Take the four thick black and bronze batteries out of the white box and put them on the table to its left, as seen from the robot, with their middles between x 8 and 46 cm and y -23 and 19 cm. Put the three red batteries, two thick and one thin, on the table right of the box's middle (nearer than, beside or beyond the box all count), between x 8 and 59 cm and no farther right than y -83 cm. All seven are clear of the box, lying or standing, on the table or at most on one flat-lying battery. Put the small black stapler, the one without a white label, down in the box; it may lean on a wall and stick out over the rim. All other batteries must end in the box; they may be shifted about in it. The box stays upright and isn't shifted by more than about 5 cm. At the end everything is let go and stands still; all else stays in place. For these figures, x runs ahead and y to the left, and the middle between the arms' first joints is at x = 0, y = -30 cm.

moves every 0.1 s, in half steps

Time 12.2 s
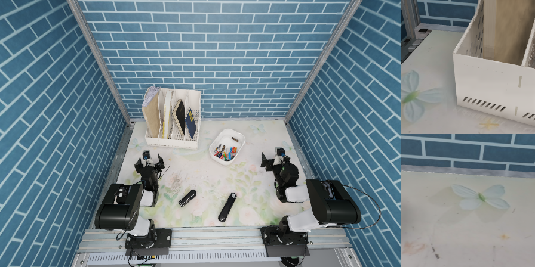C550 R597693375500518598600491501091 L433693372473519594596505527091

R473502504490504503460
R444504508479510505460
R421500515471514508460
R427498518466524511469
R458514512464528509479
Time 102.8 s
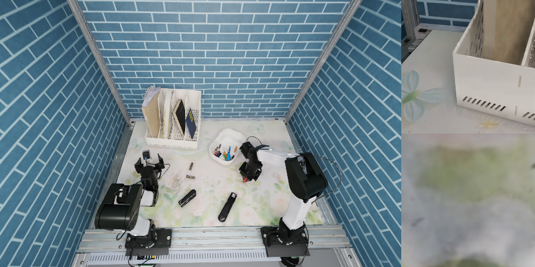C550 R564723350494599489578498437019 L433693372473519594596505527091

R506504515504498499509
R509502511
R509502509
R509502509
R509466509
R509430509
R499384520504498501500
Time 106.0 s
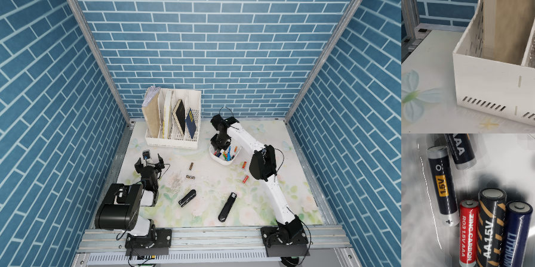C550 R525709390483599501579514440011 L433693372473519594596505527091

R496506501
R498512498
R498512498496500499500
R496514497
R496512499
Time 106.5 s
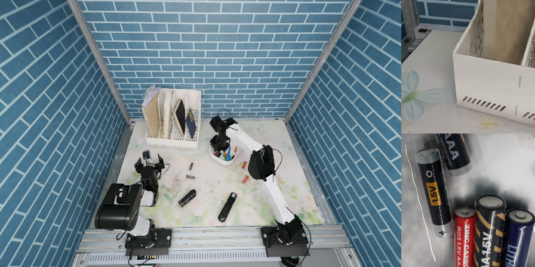C550 R525713390484599499579512440011 L433693372473519594596505527091

R494504501
R496498501
R498496502
R498496502
R498496502
R498496502
R498496502
R498496502
R498496502
R498496502
R498496502
R498496502
R500496502
R498496502
R498496502
R500496502
R498496502
R500496502
R500496502
R498496502
R498496502
R500496502
R500496502
R498496502
R500496502
R495492503503502505500
R491488507507506507500
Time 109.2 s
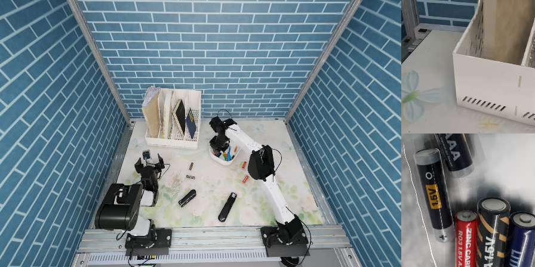C550 R524715390484599498579511439011 L433693372473519594596505527091

R489484507509506509500
R484472512512508512500
R479456519516508516500
R477456521518508517500
R481458520516504514500
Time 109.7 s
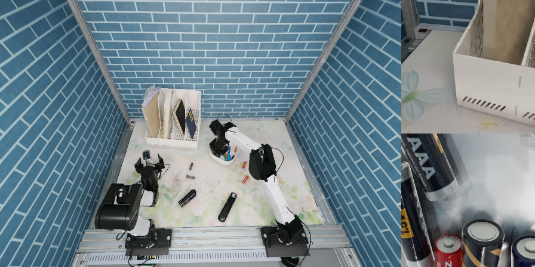C550 R524719389482598499576513436011 L433693372473519594596505527091

R483462518514502512500
R486468516513502510500
R488474514511500508500
R490480513509500507500
R490486511507500505500
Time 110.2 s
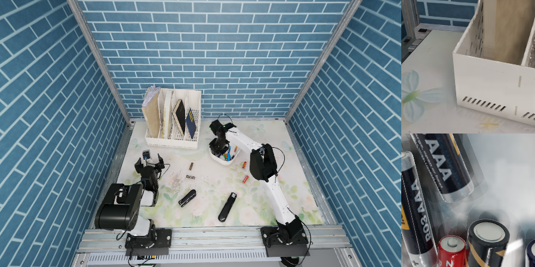C550 R523719390480598501575516436011 L433693372473519594596505527091

R493492509507500505500
R493496507505500505500
R493502507506500503500
R493506507
R493510507504500503506
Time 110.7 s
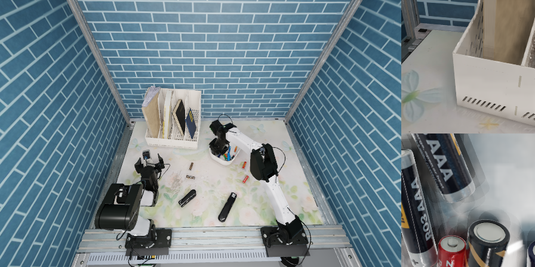C550 R523719390480598502574517435012 L433693372473519594596505527091

R493514507506500503506
R495516505506498503500
R497516504506498503500
R498520502
R500526502
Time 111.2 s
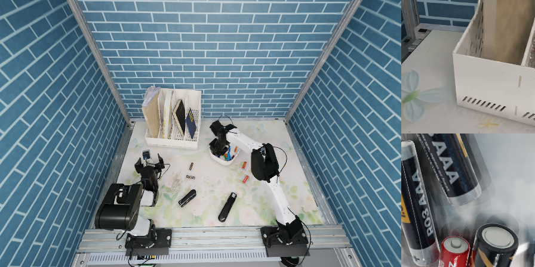C550 R522720390478597505574520436016 L433693372473519594596505527091

R500500500500500500500
hold
hold
hold
hold
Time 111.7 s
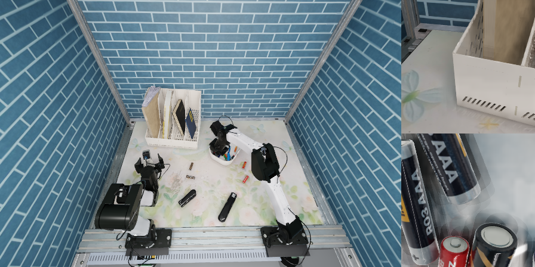C550 R522720390478597505574520436016 L433693372473519594596505527091

hold
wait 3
R504502499500500498500
R511504495499500496500
R513504494499500494500
R518506490497502492500
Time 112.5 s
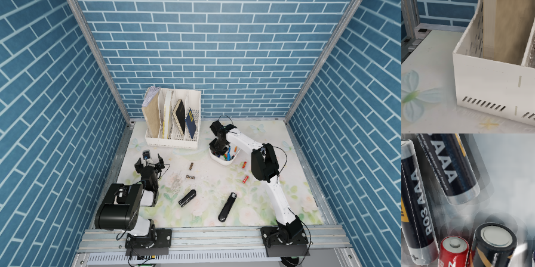C550 R522720390478598504574519436016 L433693372473519594596505527091

R521508491497502490500
R519512491497502490500
R517514492497500492500
R515518492497500492500
R513522492495500491500
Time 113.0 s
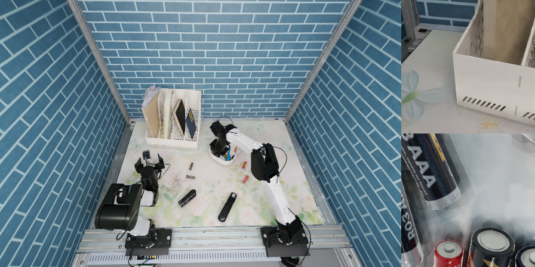C550 R523720390481598503574517435016 L433693372473519594596505527091

R513524492495500491500
R514530490495500491500
R511528493495500493500
R511526493497500494500
R511530491495500493500
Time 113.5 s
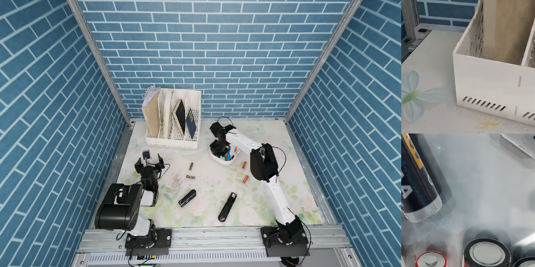C550 R524722389482598502575515435016 L433693372473519594596505527091

R513536492495500493500
R514540490493500491500
R514546488493500491500
R516552486491500491500
R516554486491500491500
R517560482490500488500
R519566480488500488500
R519570480488500488500
R500500500500500500500
hold
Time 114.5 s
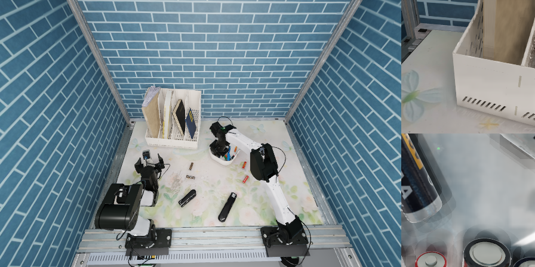C550 R524722389482598501575514435016 L433693372473519594596505527091

hold
hold
R500502500500500500490
R500502500500500500490
R500502500500500500493
R500502500500500500493
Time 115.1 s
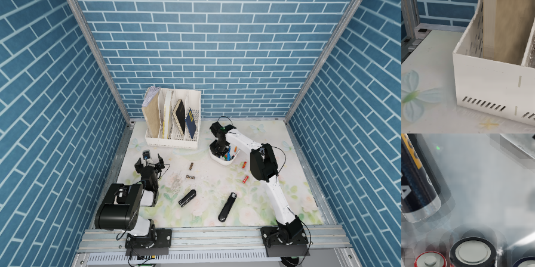C550 R524722389482598501575514435013 L433693372473519594596505527091

R500502500500500500494
hold
hold
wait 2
R508460503504500503490
R515416508507500505490
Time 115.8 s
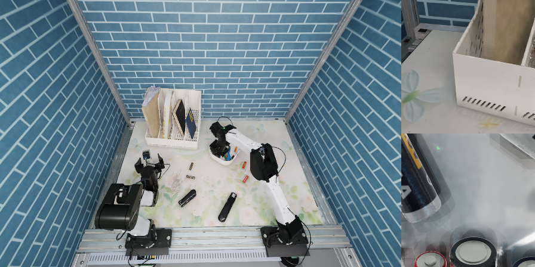C550 R524722389482598501575514435013 L433693372473519594596505527091

R521368509509500505490
R523322509513500508490
R519338511515500510490
R488346484514500512490
R456362457512498512490
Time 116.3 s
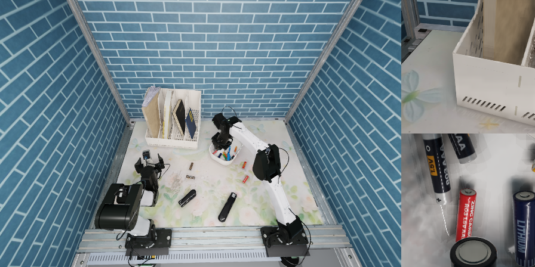C550 R525705390480598505574518435013 L433693372473519594596505527091

R430398452510498514490
R412426449512498514490
R417450456512502514490
R443456476510506514490
R446458484512508514490
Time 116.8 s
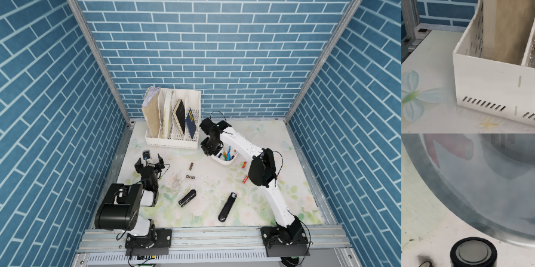C550 R509702379477597504576520439013 L433693372473519594596505527091

R437456487514508516490
R428464482514506516490
R436466483512504514490
R432470480512504512490
R432476482512506512490
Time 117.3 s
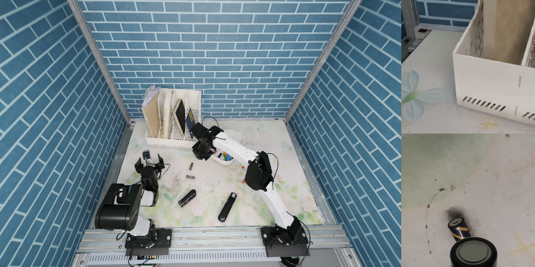C550 R496702373472596507575526439013 L433693372473519594596505527091

R426482483512506512490
R437484491513506510490
R435494491512506512490
R434500493512508512490
R426506492514508514490
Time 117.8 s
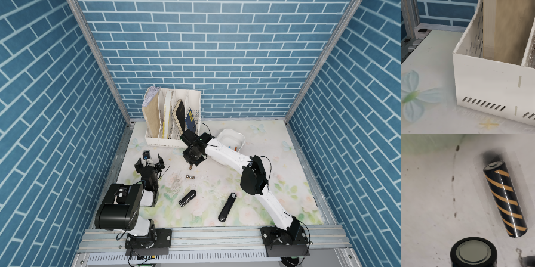C550 R483704366468594510573532440013 L433693372473519594596505527091

R442506496512506512490
R452524497509506505490
R463538505506506501490
R467558505503506496490
R478538513504506499490
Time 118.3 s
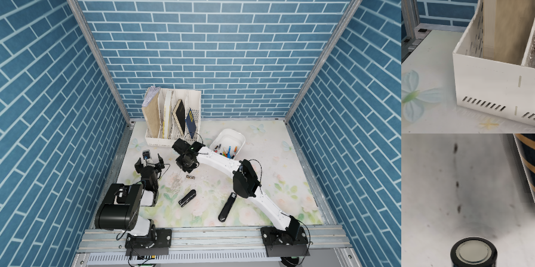C550 R475716363469595510573530439013 L433693372473519594596505527091

R486526512504504501490
R490516513506504501490
R489514519508504503490
R492524517508504503490
R494512515508504503514
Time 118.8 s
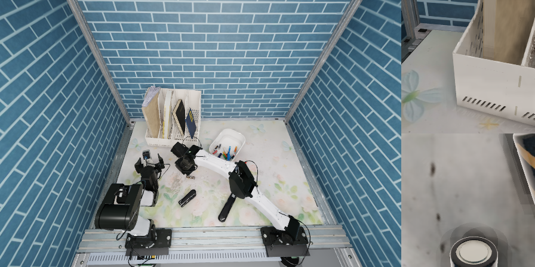C550 R473722363469595511573531439014 L433693372473519594596505527091

R499512510506502501511
R505514505502502498509
R514518500
R514518498499502494500
R514518498499502494500
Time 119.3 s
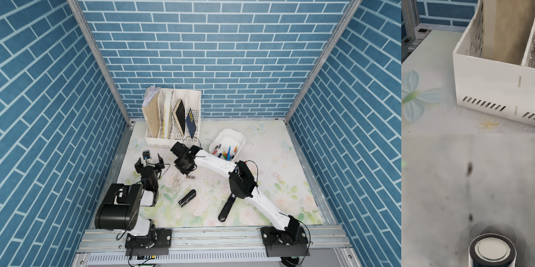C550 R471722364466593513572534440024 L433693372473519594596505527091

R514482498
R514446498501502496500
R527402506506502503500
R534360517513504510500
R555360528513504508500
R538364532514502512500
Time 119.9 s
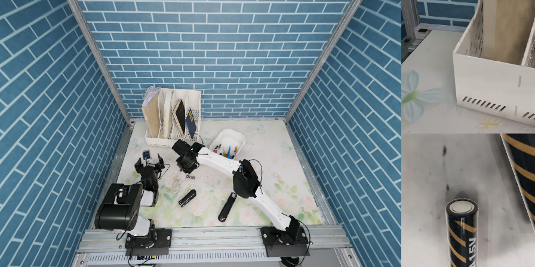C550 R476713363468594512572532439024 L433693372473519594596505527091

R552384544513502508500
R569412544508502499500
R565434529505500495500
R572436532505500497500
R576428535506498499500
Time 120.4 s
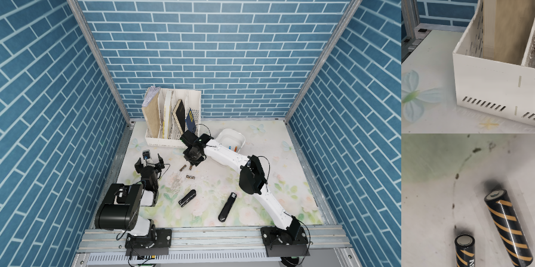C550 R486707370471595513572530437024 L433693372473519594596505527091

R585422538508498499500
R570422536510498501500
R572426534508498501491
R574432533508496501491
R584436534506496499494
